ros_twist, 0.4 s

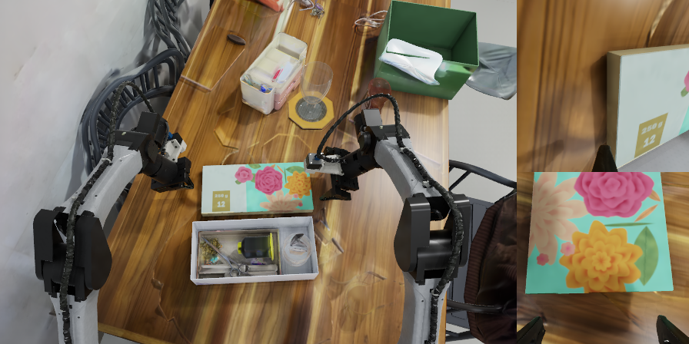R 460 -198 44, 1 56 -83, 100 -1 1, 93. L 458 147 49, 1 -43 -90, 0 -90 43, 0. Camera 79 -26 897, 44 -1 -90, -3 -100 -1

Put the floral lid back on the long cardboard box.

right_twist: {linear: {x: -0.009, y: 0.015, z: -0.031}, angular: {x: -0.01, y: 0.01, z: 0.01}}
right_gripper: {position: 0.093}
left_twist: {linear: {x: -0.004, y: -0.009, z: -0.035}, angular: {x: 0.01, y: 0.02, z: 0.01}}
left_gripper: {position: 0.000}
